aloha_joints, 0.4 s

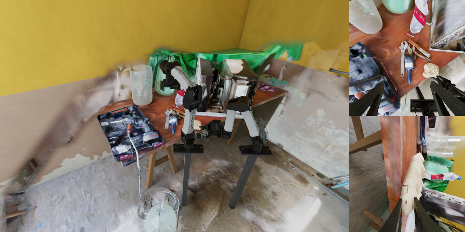R joints 68 121 28 71 26 -80, 219 123 23, 71 61 -34, 25 22 94, 23. L joints 34 86 107 -85 16 29, 283 365 324, 50 0 -87, 2 -100 1, 92. Camera -818 308 874, 82 2 -58, 3 -100 1
[0.599, 1.498, 1.861, -1.489, 0.286, 0.508, 1.00, 1.192, 2.113, 0.483, 1.246, 0.452, -1.396, 0.25]

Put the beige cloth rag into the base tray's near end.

[0.599, 1.498, 1.861, -1.489, 0.286, 0.508, 1.00, 1.159, 1.877, 0.510, 0.967, 0.434, -1.400, 0.00]
